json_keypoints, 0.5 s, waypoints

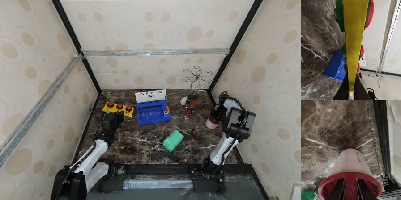R 340 -451 70, 1 -1 -100, -40 -92 0, 24. L 332 240 197, 92 -18 -34, 28 -27 92, 8. Camera -135 40 883, 65 1 -76, 0 -100 -1
{"right": {"points": [338.1, -449.7, 189.5, 348.5, -430.7, 69.4, 331.0, -471.3, 69.6]}, "left": {"points": [220.8, 261.5, 237.6, 335.8, 236.5, 210.0, 327.9, 243.9, 184.4]}}

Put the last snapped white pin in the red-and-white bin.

{"right": {"points": [319.0, -419.5, 249.7, 329.5, -398.7, 129.8, 314.8, -441.3, 129.6]}, "left": {"points": [220.8, 261.3, 237.7, 334.7, 237.5, 206.4, 329.0, 242.9, 188.0]}}
